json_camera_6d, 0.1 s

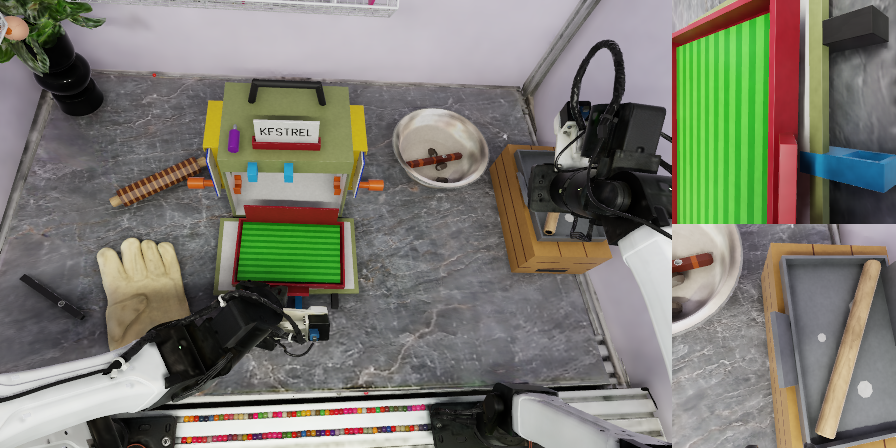R 335 -60 633, 17 -16 97, 99 4 -16, 18. L -94 117 689, 33 -28 90, -6 95 32, 6. Camera 734, 9 -44 -89
{"right": {"position": [0.335, -0.060, 0.633], "rotation": [0.014, -0.987, -0.161, 0.986, 0.040, -0.162], "gripper": 0.018}, "left": {"position": [-0.094, 0.117, 0.689], "rotation": [0.943, 0.157, -0.295, -0.059, 0.947, 0.316], "gripper": 0.006}}

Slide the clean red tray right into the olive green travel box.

{"right": {"position": [0.335, -0.060, 0.633], "rotation": [0.014, -0.987, -0.161, 0.986, 0.041, -0.162], "gripper": 0.018}, "left": {"position": [-0.098, 0.120, 0.688], "rotation": [0.923, 0.203, -0.326, -0.097, 0.944, 0.314], "gripper": 0.000}}
